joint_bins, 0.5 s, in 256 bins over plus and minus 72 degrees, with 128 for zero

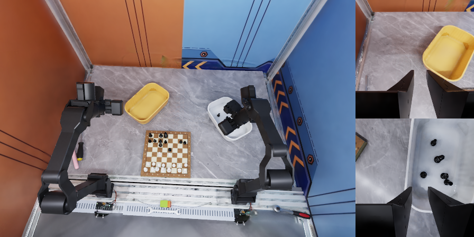R joints 3 88 72 -62 -8 -33, 311 -268 138, 20 15 -97, 59 -81 0, 22. L joints 0 68 67 -47 0 0, 327 304 235, 67 0 -75, 0 -100 0, 17. Camera -105 -19 940, 47 1 -88, 5 -100 1

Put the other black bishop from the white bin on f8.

128 139 110 158 130 134 66 128 128 128 128 128 128 52
